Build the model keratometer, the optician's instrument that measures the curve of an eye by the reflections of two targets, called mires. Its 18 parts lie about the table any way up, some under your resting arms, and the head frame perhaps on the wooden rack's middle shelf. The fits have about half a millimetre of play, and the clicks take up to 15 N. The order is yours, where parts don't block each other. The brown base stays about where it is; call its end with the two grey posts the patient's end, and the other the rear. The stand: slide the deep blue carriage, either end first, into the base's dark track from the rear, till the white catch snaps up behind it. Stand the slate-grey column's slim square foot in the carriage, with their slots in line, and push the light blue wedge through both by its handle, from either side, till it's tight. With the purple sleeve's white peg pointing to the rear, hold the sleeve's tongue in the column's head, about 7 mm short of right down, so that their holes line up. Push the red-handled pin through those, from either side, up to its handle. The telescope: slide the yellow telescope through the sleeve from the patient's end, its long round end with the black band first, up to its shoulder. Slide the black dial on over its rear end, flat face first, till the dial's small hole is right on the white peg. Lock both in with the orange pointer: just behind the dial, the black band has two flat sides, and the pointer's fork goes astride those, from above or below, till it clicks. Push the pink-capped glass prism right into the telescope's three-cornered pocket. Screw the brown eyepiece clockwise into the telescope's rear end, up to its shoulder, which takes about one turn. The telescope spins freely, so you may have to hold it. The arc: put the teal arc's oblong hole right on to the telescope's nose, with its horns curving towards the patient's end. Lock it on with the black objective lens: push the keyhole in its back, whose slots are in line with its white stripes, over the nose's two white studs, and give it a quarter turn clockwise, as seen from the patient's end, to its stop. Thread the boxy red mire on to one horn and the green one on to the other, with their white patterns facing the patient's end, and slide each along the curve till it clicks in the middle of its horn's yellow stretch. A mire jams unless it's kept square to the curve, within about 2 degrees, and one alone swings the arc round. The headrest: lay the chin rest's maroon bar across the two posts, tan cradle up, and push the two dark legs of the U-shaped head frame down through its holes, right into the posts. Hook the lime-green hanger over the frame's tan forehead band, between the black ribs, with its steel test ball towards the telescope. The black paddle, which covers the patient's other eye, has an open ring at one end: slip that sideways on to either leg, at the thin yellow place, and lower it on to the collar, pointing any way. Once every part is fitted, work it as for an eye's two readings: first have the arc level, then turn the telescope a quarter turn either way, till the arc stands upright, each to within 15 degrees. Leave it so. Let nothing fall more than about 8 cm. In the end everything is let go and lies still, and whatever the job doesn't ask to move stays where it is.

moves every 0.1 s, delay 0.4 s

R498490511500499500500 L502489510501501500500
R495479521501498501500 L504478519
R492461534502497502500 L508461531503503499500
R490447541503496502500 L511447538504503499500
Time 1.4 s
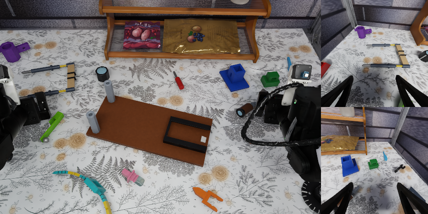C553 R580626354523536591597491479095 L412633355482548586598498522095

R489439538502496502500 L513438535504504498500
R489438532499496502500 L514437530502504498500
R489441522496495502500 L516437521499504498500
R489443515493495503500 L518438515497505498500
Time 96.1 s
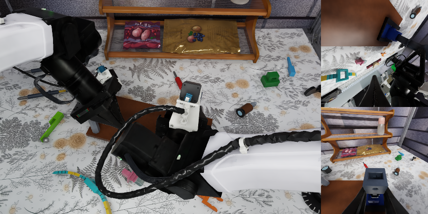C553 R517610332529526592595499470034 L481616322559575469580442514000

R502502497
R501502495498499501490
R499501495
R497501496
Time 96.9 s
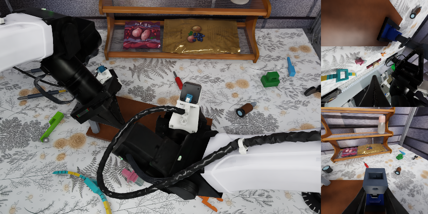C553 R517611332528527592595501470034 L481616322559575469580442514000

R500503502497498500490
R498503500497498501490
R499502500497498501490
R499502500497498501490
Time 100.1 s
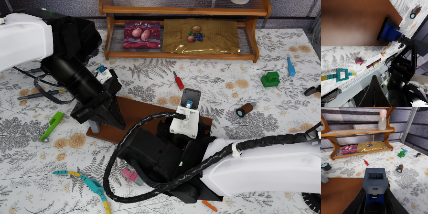C553 R517617333527528592596502471034 L481616322559575469580442514000

R499514498497499497490
R500509498497499498490
R501508498497499499490
R500508498497499499490
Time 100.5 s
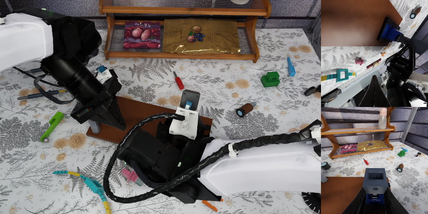C553 R517618333527529592596501471034 L481616322559575469580442514000

R500507498497499499490
R501507498498499499490
R501507498498499499490
R500507498498499499490
R501507498498499499490
R500507498498499499490
R500507498497499499490
R500507498497499499490
R500507498497499499490
R500507498497499498490
R500507498497499498490
R500507498497499498490
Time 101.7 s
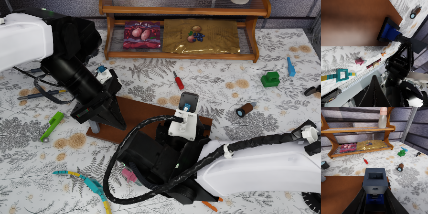C553 R517619333528528592596500471034 L481616322559575469580442514000

R500507498497499498490
R500503499498499499490
R499499500500500500490
R499500499499500500514
R499500499499500500512
R499500500499500500510
R500489503504502502500
R500480506508503504500
R500479506509503504500
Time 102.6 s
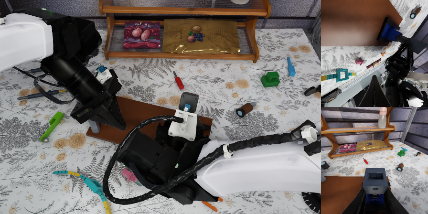C553 R517621332527530591596499472039 L481616322559575469580442514000

R499480506509503504500
R499481504508503503500
R500484502506502502500
R499488501504501502500
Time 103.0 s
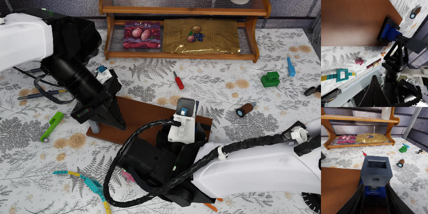C553 R517625331526535590596494474045 L481616322559575469580442514000

R498492499
R498495498
R497497498
R497497497
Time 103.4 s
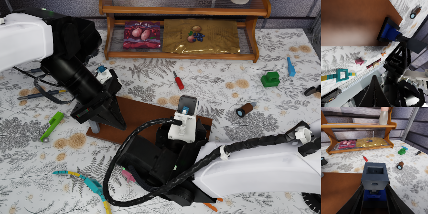C553 R517622332527531591596498472045 L481616322559575469580442514000

R498497497
R498497496
R498498496
R498497496
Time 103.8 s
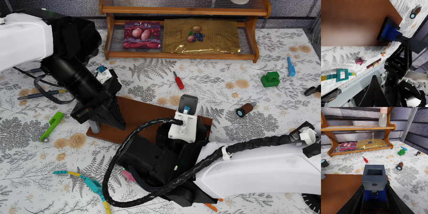C553 R517620332528529592596499471045 L481616322559575469580442514000

R498497496
R499498496
R499498496
R499498497
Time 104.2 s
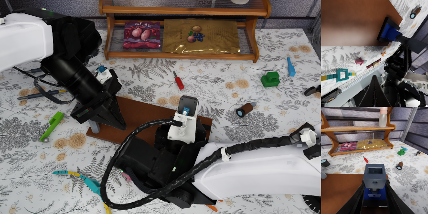C553 R516620331527529592596500472045 L481616322559575469580442514000

R499498497
R499498496
R498498496
R498497495
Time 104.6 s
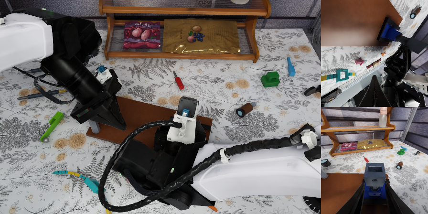C553 R516619330527529592596500472045 L481616322559575469580442514000

R498497495
R499498495
R499499494
R500499493
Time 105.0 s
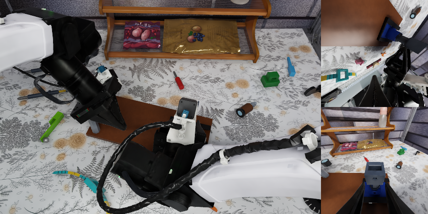C553 R515619329527529592596500472045 L481616322559575469580442514000

R499498491
R499498491499501498500
R500499493499501497500
R501500493499501497500
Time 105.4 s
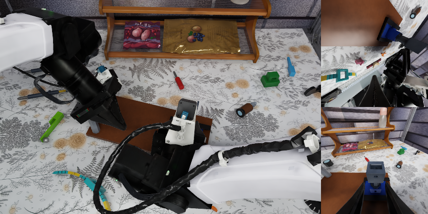C553 R515618328527529592596502472045 L481616322559575469580442514000

R502503491498501496500
R501503490498500495500
R500504491498500495500
R502506494498501495500
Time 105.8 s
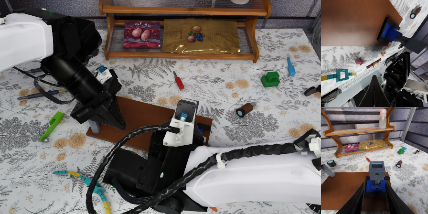C553 R513616326526529592596504472045 L481616322559575469580442514000

R503508497498501495500
R503508498498501495500
R503508498498500495500
R502508499498500495500
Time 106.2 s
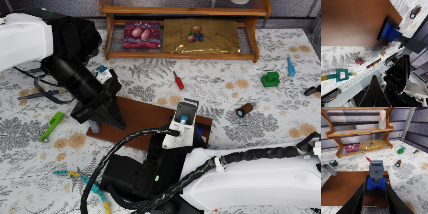C553 R513615323526530592596504471045 L481616322559575469580442514000

R501506499499500495500
R501504499499500497500
hold
hold
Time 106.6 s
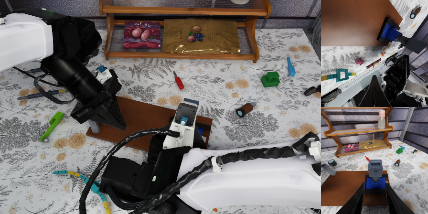C553 R513615323527530592596503471045 L481616322559575469580442514000

R502487499499501501500
R504476498498502501500
R518462504493506502500
R532454509488510502500
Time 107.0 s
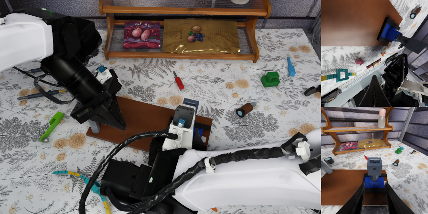C553 R514617323528530591596499471045 L481616322559575469580442514000

R544459512484512502500
R549470513481512501500
R543486507480509498500
R541495506477507498500
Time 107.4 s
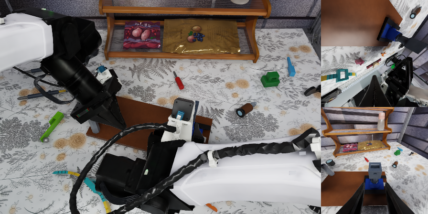C553 R513612323530530591595499469045 L481616322559575469580442514000

R540497507476506500500
R536497505479505502500
R535498506478503505500
R534501507477501506500
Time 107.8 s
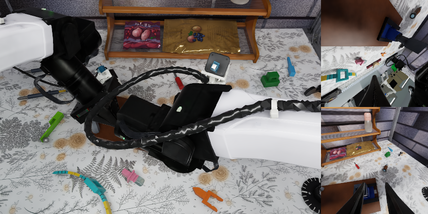C553 R527599329542543580589497455045 L481616322559575469580442514000

R529503507480500506500
R529505510481498508500
R526508512481495510500
R521508513483494512500
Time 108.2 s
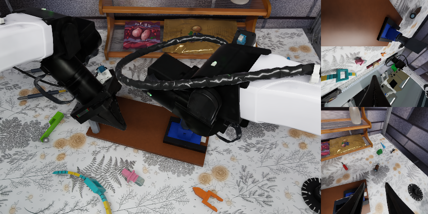C553 R540597333549557567585488448045 L481616322559575469580442514000

R521508520487492513500
R517508524489490515500
R514507526492489515500
R515508529495488514500
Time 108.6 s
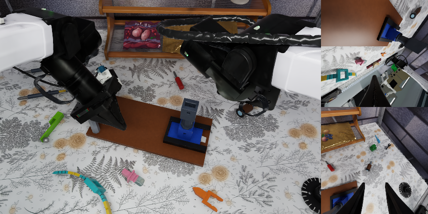C553 R553599337550570551582481446045 L481616322559575469580442514000

R512508532498486514500
R514510536500485514500
R506508529501487511500
R507512530502486509500
